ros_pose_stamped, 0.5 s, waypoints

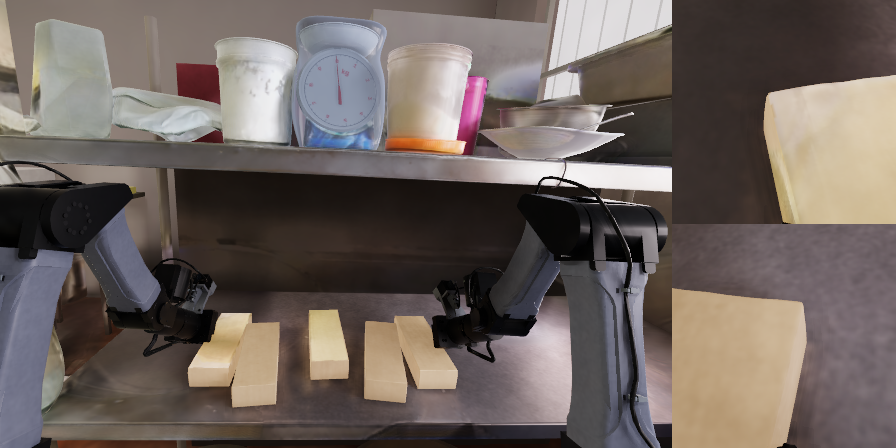R 453 -285 30, 77 25 -59, 22 -97 -13, 0. L 466 250 28, 77 -24 -59, -21 -97 12, 0. Camera -235 0 441, 98 -5 -20, -4 -100 4
right_pose: {position: {x: 0.4526, y: -0.2847, z: 0.0296}, orientation: {x: -0.889, y: -0.071, z: -0.440, w: 0.106}}
right_gripper: {position: 0.0000}
left_pose: {position: {x: 0.4657, y: 0.2504, z: 0.0283}, orientation: {x: 0.890, y: -0.070, z: 0.440, w: 0.101}}
left_gripper: {position: 0.0000}

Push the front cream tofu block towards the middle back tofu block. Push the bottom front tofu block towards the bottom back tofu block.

right_pose: {position: {x: 0.4480, y: -0.2804, z: 0.0246}, orientation: {x: -0.892, y: -0.076, z: -0.431, w: 0.116}}
left_pose: {position: {x: 0.4584, y: 0.2433, z: 0.0234}, orientation: {x: 0.895, y: -0.077, z: 0.425, w: 0.113}}
